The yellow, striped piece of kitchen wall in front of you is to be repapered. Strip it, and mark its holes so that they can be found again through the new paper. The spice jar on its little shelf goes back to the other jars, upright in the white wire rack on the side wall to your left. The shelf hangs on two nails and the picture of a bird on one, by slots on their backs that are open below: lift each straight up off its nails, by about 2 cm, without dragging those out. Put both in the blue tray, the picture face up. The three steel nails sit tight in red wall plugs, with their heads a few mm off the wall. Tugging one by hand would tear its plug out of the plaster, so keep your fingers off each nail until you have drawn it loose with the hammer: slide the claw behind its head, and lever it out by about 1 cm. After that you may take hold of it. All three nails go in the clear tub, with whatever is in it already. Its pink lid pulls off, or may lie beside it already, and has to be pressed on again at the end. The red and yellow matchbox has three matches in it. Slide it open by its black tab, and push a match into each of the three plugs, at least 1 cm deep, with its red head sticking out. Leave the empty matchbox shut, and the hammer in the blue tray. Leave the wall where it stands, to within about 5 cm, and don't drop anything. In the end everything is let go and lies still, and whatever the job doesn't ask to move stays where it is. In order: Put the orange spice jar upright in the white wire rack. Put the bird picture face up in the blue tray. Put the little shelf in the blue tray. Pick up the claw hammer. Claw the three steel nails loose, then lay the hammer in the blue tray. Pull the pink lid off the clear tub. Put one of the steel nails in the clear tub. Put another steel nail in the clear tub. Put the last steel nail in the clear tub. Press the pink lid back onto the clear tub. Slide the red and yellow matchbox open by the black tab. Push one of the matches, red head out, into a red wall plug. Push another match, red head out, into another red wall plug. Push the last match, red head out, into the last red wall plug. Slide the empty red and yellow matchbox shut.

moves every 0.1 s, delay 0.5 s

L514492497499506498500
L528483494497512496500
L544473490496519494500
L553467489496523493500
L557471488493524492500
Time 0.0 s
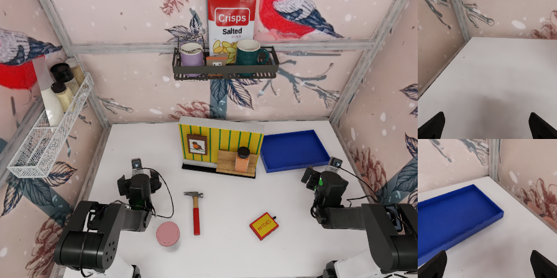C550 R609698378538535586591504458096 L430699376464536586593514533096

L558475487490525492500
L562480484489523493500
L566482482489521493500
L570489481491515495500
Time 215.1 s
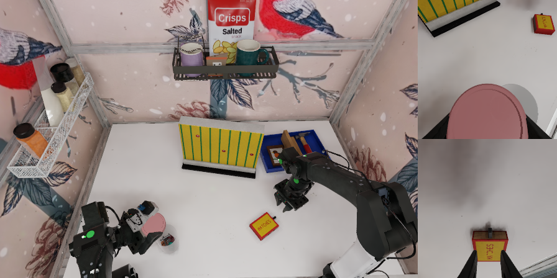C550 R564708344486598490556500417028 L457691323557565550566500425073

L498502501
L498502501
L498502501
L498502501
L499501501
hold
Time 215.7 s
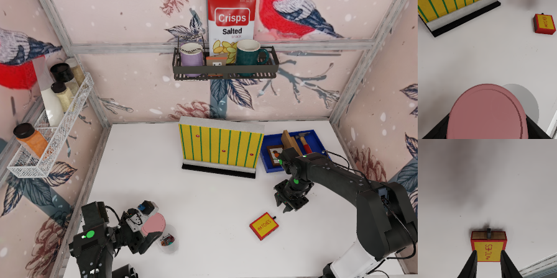C550 R565708344486598490557500418028 L457691323556565551566500425073

hold
hold
hold
L507503496500505500490
L513506492500510499490
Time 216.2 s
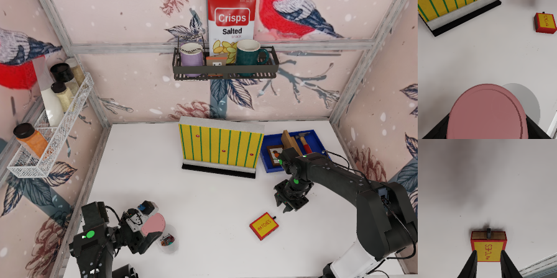C550 R565708344486598490557500418028 L456691323556566551567501425073

L519508488500514499490
L521508487501516500490
L522507487501517499490
L522506488502517499490
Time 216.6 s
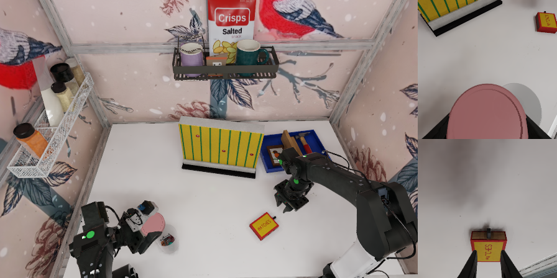C550 R565708344486598490557500418028 L456692323555566551567502426073

L514502493502511499490
L508500497502507499490
L503503499501503499490
L502506500
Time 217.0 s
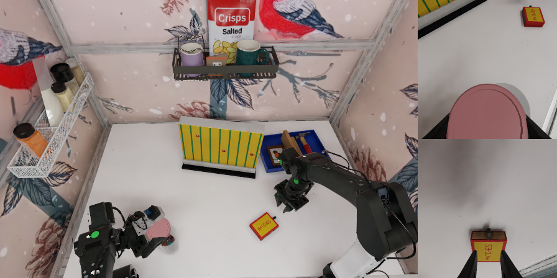C550 R565708344486598490557500418028 L461695320561566543557500418073

L502508499
L502509500
L502509500
L502509501
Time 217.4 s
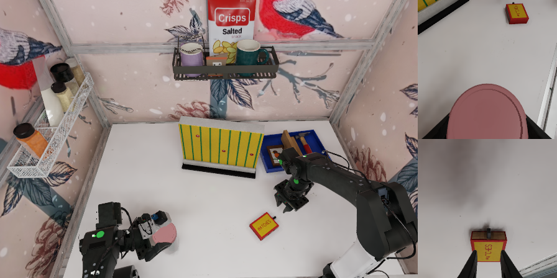C550 R565708344486598490557500418028 L465696317566566536548501412073

L502506500
L501505499
L500505498
L500505498
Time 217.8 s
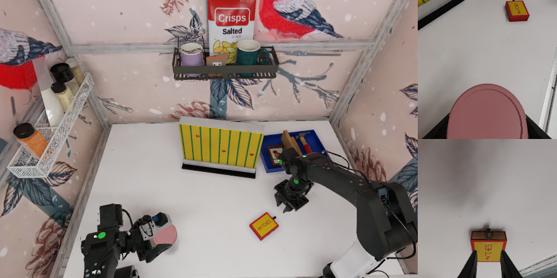C550 R565708344486598490557500418028 L466699317566566536547500412073

L500505498
L500505498
L500505498
L500505498
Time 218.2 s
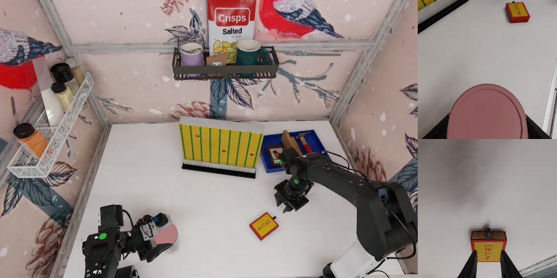C550 R565708344486598490557500418028 L466699318567564537547502412073

L500505498
L500505498
L500505498
L500505498
L499505497
L499505497
L499505497
L498510493496500503490
L496515489493499505490
L495520485491499506490
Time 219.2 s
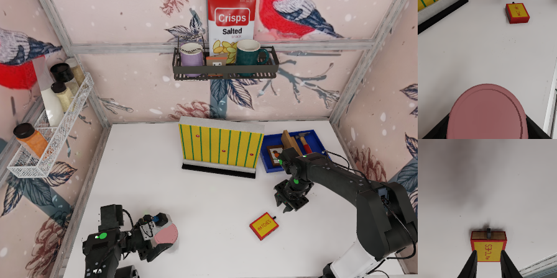C550 R565708344486598490557500418028 L466699318567564537547502412073

L493525481488498507490
L492529478486498509490
L490533475483497510490
L490534472481497511490
L488538468479496512490
L488538469479496512490
L488537469479497512490
